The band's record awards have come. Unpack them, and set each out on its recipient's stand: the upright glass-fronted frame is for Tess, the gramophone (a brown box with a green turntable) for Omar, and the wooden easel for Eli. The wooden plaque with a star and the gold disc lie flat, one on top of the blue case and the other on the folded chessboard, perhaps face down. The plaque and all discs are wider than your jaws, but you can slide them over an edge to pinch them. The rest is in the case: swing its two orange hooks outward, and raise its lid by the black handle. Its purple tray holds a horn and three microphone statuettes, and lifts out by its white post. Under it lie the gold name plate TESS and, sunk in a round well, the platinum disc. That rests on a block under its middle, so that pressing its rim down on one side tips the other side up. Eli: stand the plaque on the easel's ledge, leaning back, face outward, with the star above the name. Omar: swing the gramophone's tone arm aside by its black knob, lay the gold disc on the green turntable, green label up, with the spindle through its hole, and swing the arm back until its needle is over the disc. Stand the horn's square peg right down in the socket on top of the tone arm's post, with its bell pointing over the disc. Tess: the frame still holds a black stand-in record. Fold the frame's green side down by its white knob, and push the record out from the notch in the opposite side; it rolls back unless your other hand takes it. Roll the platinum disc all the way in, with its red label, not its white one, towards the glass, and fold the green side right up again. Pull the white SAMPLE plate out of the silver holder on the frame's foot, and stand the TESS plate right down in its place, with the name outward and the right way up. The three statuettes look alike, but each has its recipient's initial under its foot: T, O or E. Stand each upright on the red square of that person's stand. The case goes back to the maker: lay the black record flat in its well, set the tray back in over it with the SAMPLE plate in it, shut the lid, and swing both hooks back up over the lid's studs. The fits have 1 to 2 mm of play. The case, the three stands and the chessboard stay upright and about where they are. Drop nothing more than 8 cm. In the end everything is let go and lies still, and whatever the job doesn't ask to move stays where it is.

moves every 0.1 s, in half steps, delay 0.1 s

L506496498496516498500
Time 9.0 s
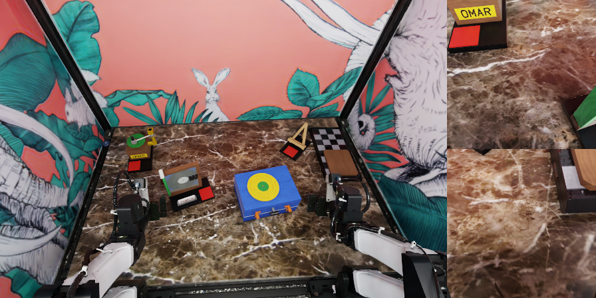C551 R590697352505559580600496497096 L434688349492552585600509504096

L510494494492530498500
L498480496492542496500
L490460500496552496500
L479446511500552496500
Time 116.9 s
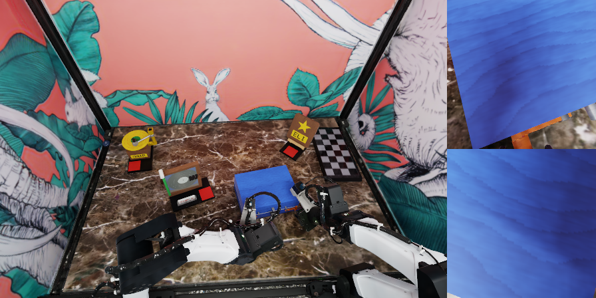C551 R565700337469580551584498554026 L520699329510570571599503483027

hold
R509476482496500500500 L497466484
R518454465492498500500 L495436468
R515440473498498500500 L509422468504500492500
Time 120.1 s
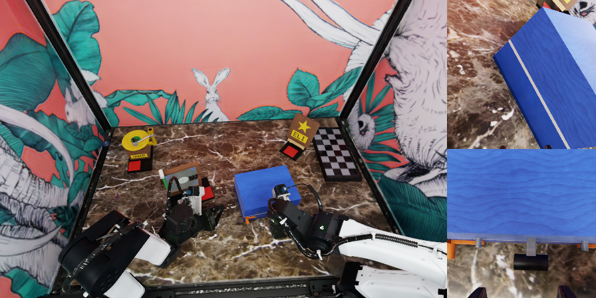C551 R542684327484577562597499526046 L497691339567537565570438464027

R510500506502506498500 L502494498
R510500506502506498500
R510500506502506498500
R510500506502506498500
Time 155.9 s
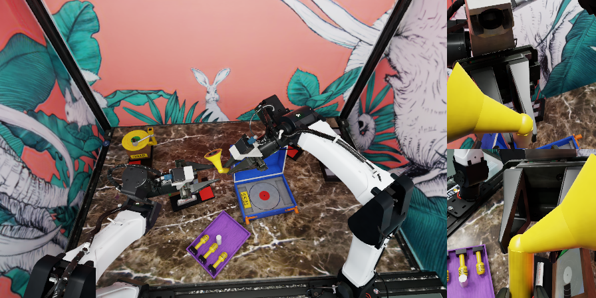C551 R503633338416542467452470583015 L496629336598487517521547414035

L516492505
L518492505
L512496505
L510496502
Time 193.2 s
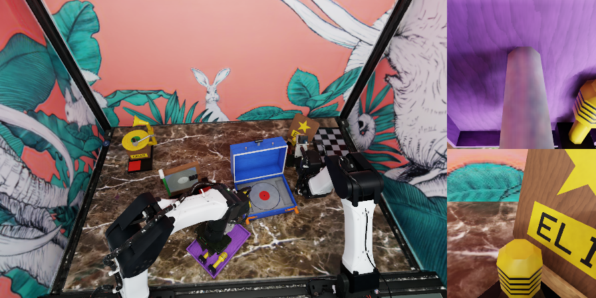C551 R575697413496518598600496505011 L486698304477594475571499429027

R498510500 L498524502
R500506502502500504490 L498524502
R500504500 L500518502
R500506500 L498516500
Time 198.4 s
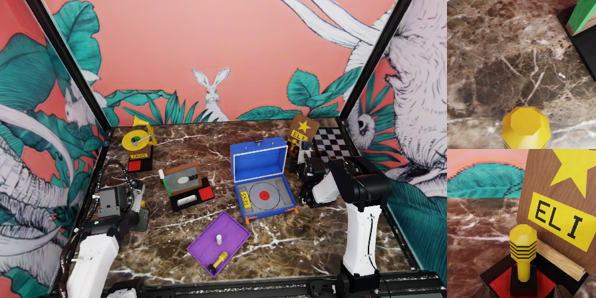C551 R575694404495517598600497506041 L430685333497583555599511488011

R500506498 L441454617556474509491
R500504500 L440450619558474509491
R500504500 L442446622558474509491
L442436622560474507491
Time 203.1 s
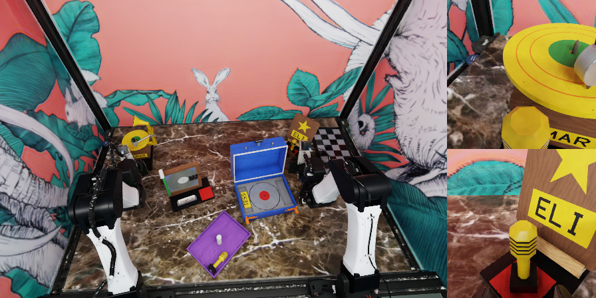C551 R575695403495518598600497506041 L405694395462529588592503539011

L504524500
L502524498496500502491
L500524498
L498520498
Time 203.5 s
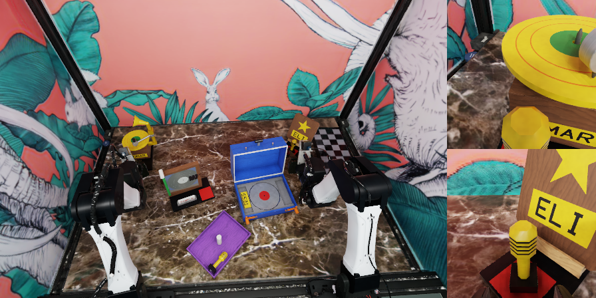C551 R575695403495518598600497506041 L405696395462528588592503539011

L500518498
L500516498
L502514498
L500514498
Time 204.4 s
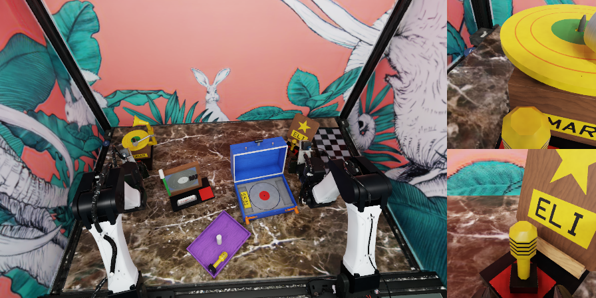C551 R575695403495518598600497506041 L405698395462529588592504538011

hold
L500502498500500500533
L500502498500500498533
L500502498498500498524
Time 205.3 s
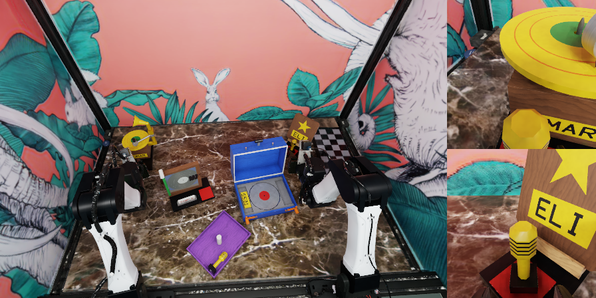C551 R575695403495518598600497506041 L405698395462529588592505538042

L513476469
L516470457
L518464455500498498500
L518464461
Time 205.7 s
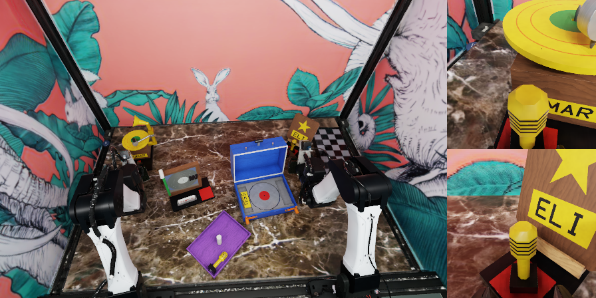C551 R575695403495518598600497506041 L407697391463532587592505538042

L516470461502498498500
L509474442504498498540
L501474426506498498540
L502476414506498496526
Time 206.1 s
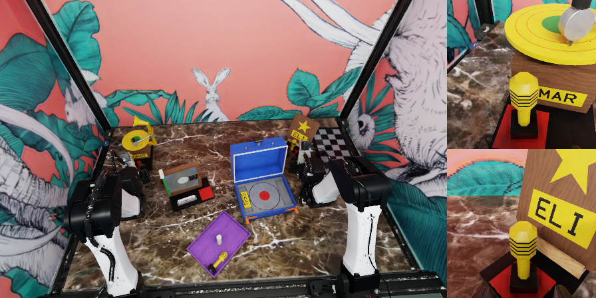C551 R575695403495518598600497506041 L410694384463533587593505537070

L504474416508500496506
L504478418508500496500
L506484418504500494500
L512500418498500492500
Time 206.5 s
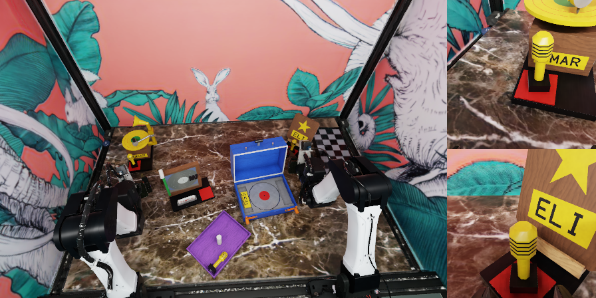C551 R575695403495518598600497506041 L411694369463535586592504538086

L514508421493500488500
L511512440490500490500
L517522437485500485500
L525530431481502481500
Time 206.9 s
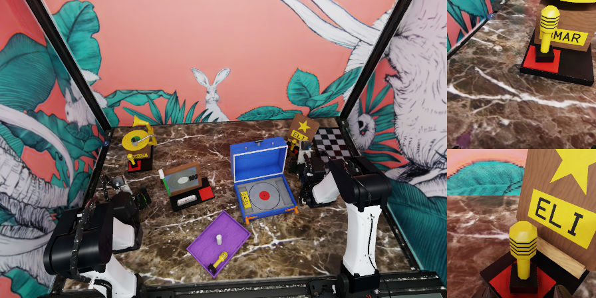C551 R575695403495518598600497506041 L412694359464539585592502538086

L534536413473500477500
L540540408469498475500
L543544402463496474500
L543554394457492474500
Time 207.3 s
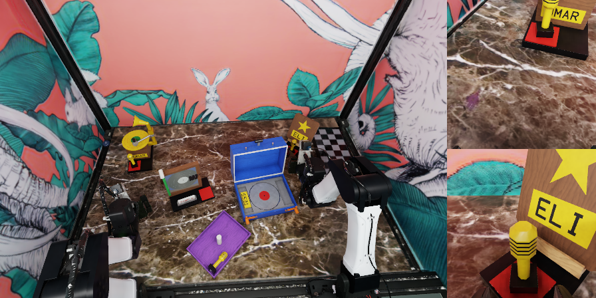C551 R575695403495518598600497506041 L416694349467547582592497538086

L543548394453488474500
L543538398453486476500
L545528402455482480500
L544514410459478484500
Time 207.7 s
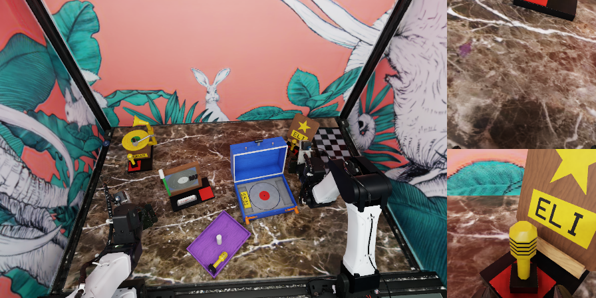C551 R575695403495518598600497506041 L425694338474561575592492539086

L544506416464476488500
L540502420470474495500
L537498428482476503500
L537492438491476512500
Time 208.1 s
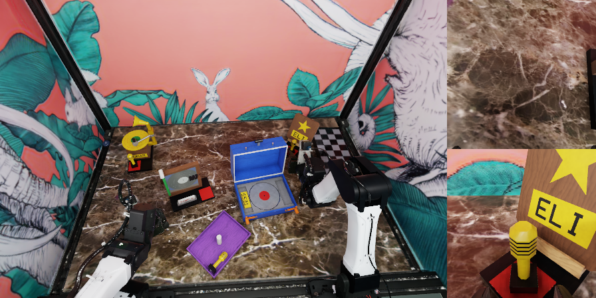C551 R575695403495518598600497506041 L437692329478572565591490541086

L538488452503480516500
L538482466513482519500
L539482478519486519500
L541480490523490517500
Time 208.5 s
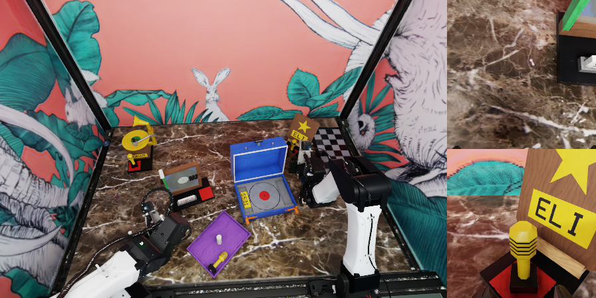C551 R575695403495518598600497506041 L451691322476572565592495539086

L546474508528494511500
L549474520528498509500
L548474540528502507500
L548476554524504505500
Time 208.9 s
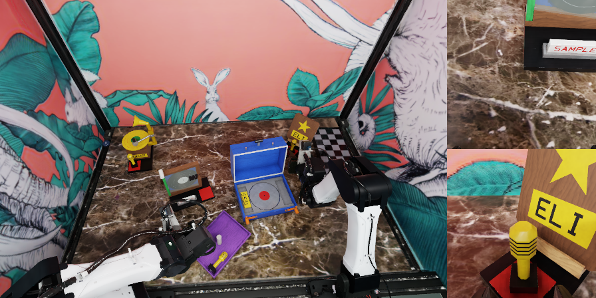C551 R575695403495518598600497506041 L462691322475566571594499535086

L539478572520506503500
L534478584516506503500
L520480591514504507500
L516482585512504509500
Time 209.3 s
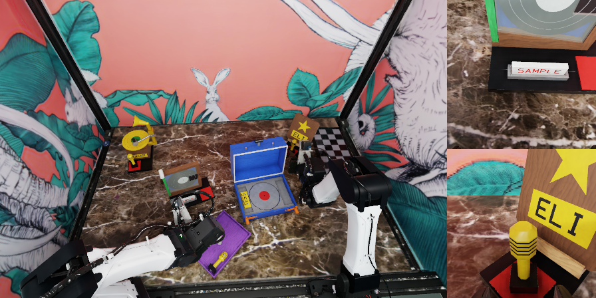C551 R575695403495518598600497506041 L468690332476561575594496534086

L513486565510506508500
L510490554508504508500
L504494546506504508500
L502496542504502510500
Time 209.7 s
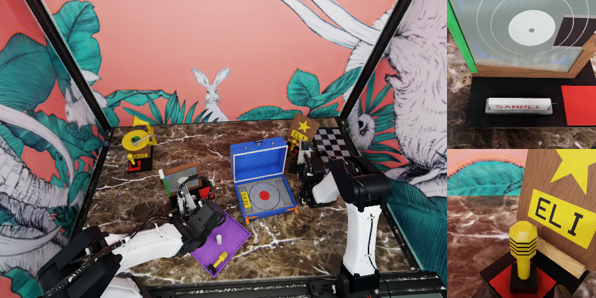C551 R575695403495518598600497506041 L470689342474557578594498533086

L499496530504502508500
L497500516500500506500
L492506504
L488512499496498506500
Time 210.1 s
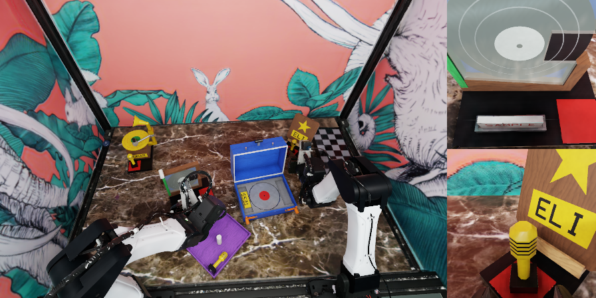C551 R575695403495518598600497506041 L470690346474555579595499532086

L484516497496498506500
L482520495494498506500
L482522493494498506500
L482520491494498508500
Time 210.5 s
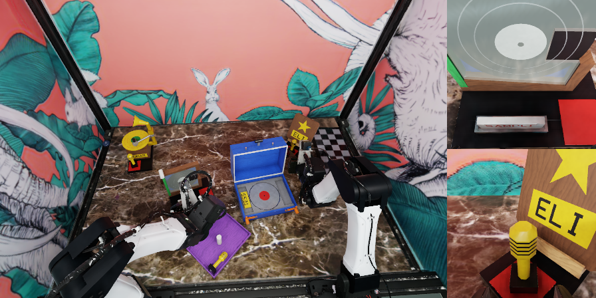C551 R575695403495518598600497506041 L470691347473556578595500533086

L482518491496498508500
L482514491496498506500
L482512491496498506500
L482512491496498506500
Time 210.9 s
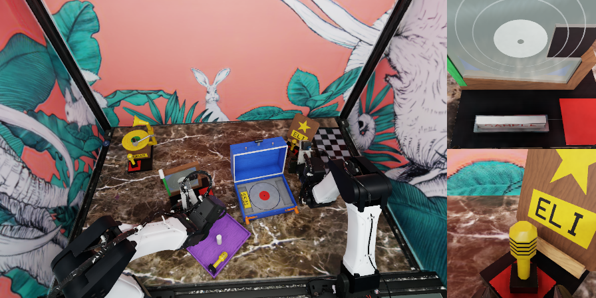C551 R575695403495518598600497506041 L470691347473556578595500533086

L482512491496498506500
L484512491496498506500
L488508493
L494504496
L494502498
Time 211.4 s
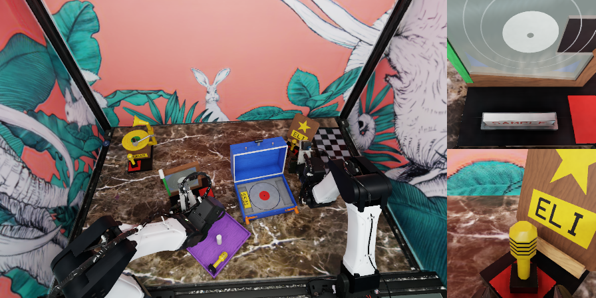C551 R575695403495518598600497506041 L468693346472557577594502533086

L496502498
hold
hold
hold
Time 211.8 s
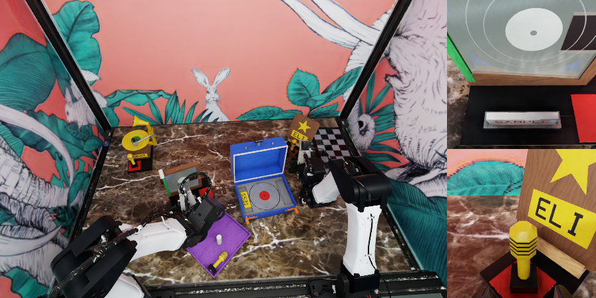C551 R575695403495518598600497506041 L468693345471557577594503533086

hold
L499506514502502500500
L499512526504502498500
L501512526504502496500
L505512524504502494500
L511508523504504492500
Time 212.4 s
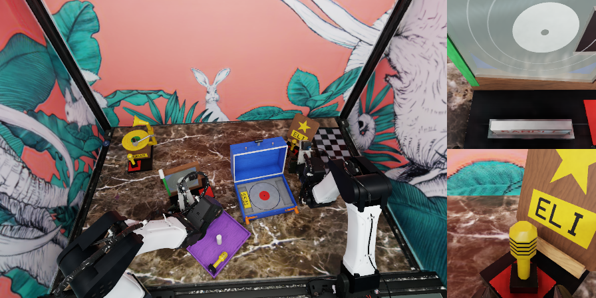C551 R575695403495518598600497506041 L466696348469557576594505534086

L509512522504504494500
L507512518502504494500
L507510518502504494500
L509508518502504494500
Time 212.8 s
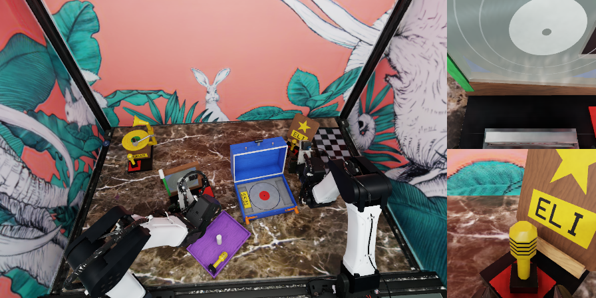C551 R575695403495518598600497506041 L465698350469556576594506534086

L507508514502504494500
L508508510
L508504508500502494500
L510502508500502494500
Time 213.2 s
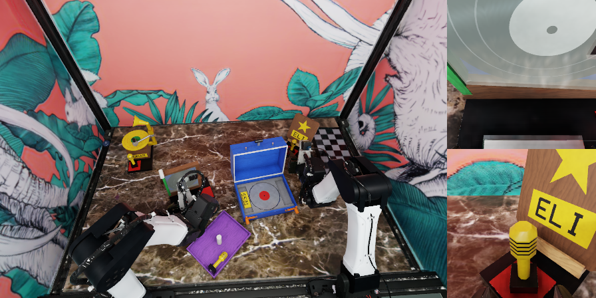C551 R575695403495518598600497506041 L464700351468556576594506534086

L512500509502502494500
L512498509502502494500
L514496509502502494500
L514494509502502494500
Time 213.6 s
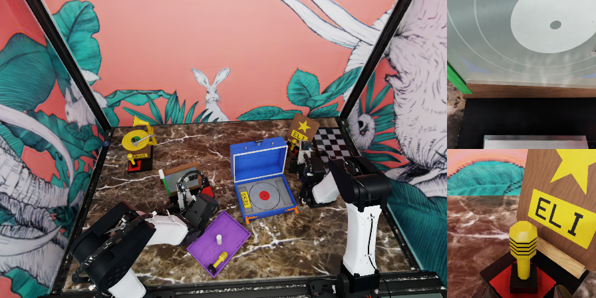C551 R575695403495518598600497506041 L464700351468557576594506534086

L512494509502502494500
L512494509502502494500
L510494506
L508494506
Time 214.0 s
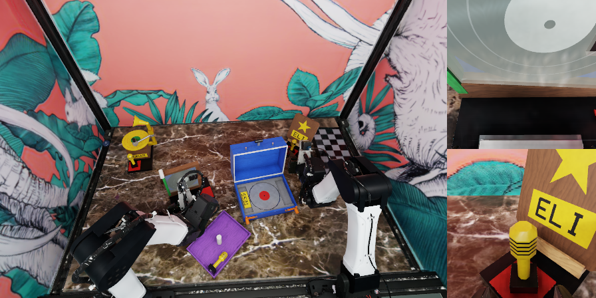C551 R575695403495518598600497506041 L465700351470557576594505534086

L504496504
hold
hold
hold
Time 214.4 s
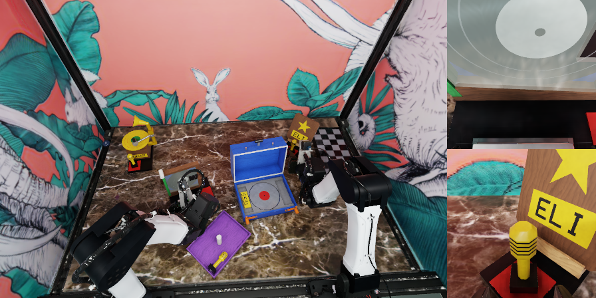C551 R575695403495518598600497506041 L466700352471557577594503533086

L498500500500500500460
L498500500500500500460
L498500500500500500460
L500500498500500500460
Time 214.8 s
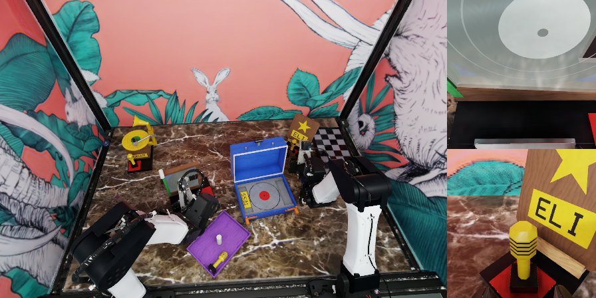C551 R575695403495518598600497506041 L465700352471557577594504533063

L500500498500500500460
L500500498500500500460
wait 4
L498488498498500502490
L498474496496500504490
L496450496
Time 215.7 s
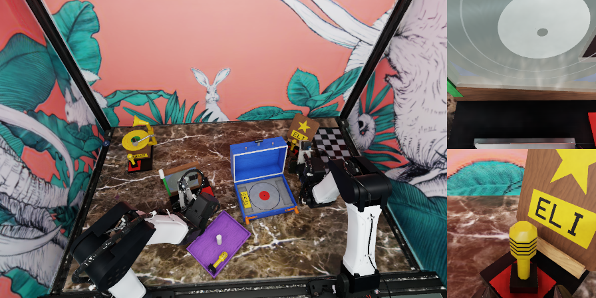C551 R575695403495518598600497506041 L465700352471557576594504533063

L498430498
L500432500502500498490
L502444502504500498490
L496480496
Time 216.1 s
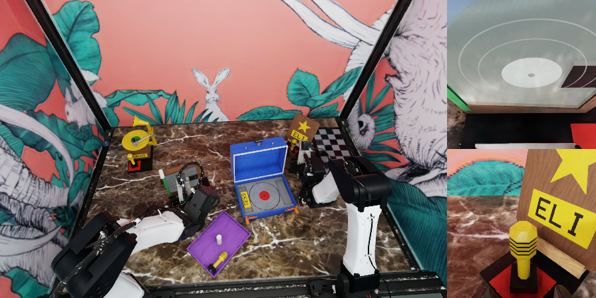C551 R575695403495518598600497506041 L466690353472556578594502533063

L494506492496500504490
L494508494
L496508494
L515498473498498504490
L534488452498496506490
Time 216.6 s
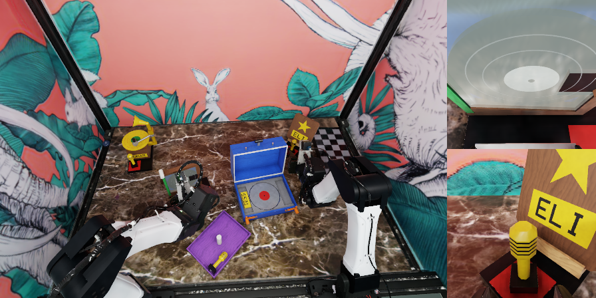C551 R575695403495518598600497506041 L466689352471556577594502533063

L530486455500494506490
L532480459502492504490
L528484457502490504490
L542484450502492504490
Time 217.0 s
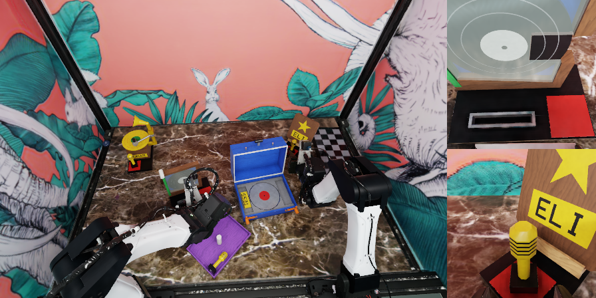C551 R575695403495518598600497506041 L474687346473558577595502531063

L555486444504494504490
L550488448504494504490
L546490450506492504490
L546498452506494502490
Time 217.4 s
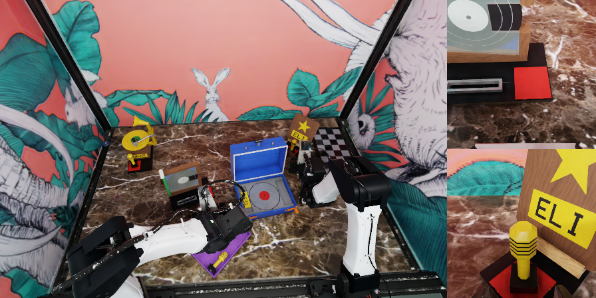C551 R575695403495518598600497506041 L488685337477558578596499529063

L546504456506494502490
L523504471506494504490
L517510477506494504490
L513512481506496504490
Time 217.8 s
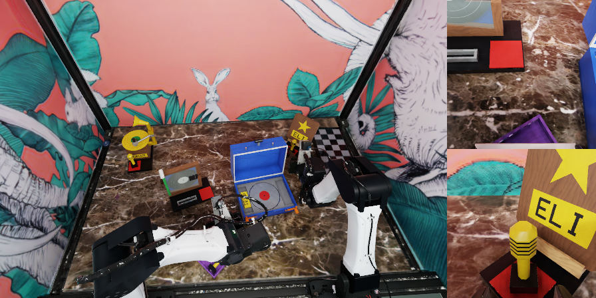C551 R575695403495518598600497506041 L498687330480559578596496528063

L519514483506498506490
L517512485506500506490
L500510492506498508490
L486510497503498512490
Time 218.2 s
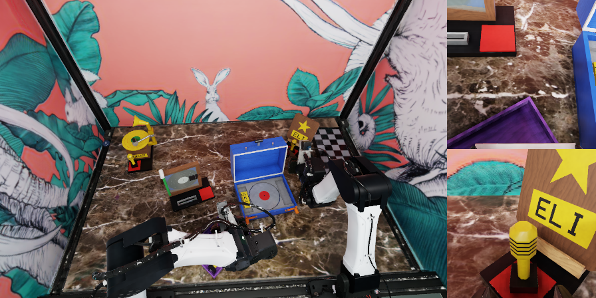C551 R575695403495518598600497506041 L502690327480559578596495528063

L480512499503498514490
L476514499503498514490
L474516499501498516490
L472518499501498516490
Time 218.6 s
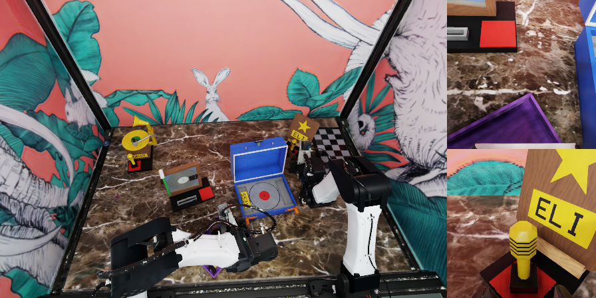C551 R575695403495518598600497506041 L502692327479559578596496528063

L472520497501500516490
L474520495499500516490
L474520495499500516490
L476520495497500514490
